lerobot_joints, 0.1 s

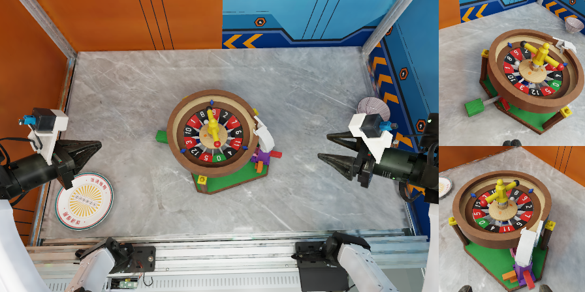R joints -15 60 75 -76 -59 -55, 217 -214 336, 47 76 -45, 84 -53 -3, 45. L joints 30 65 79 -84 62 53, 233 272 335, 59 -68 -44, -66 -72 22, 0. Camera 33 21 837, 36 -1 -93, -3 -100 0
{"right_j1.pos": -15.4, "right_j2.pos": 59.9, "right_j3.pos": 75.1, "right_j4.pos": -76.4, "right_j5.pos": -59.5, "right_j6.pos": -54.7, "right_grip.pos": 48, "left_j1.pos": 30.0, "left_j2.pos": 65.0, "left_j3.pos": 78.6, "left_j4.pos": -83.9, "left_j5.pos": 61.9, "left_j6.pos": 53.4, "left_grip.pos": 0}

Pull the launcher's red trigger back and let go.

{"right_j1.pos": -15.4, "right_j2.pos": 60.3, "right_j3.pos": 75.2, "right_j4.pos": -75.9, "right_j5.pos": -59.3, "right_j6.pos": -54.7, "right_grip.pos": 49, "left_j1.pos": 30.2, "left_j2.pos": 65.1, "left_j3.pos": 78.8, "left_j4.pos": -84.5, "left_j5.pos": 62.8, "left_j6.pos": 54.4, "left_grip.pos": 0}
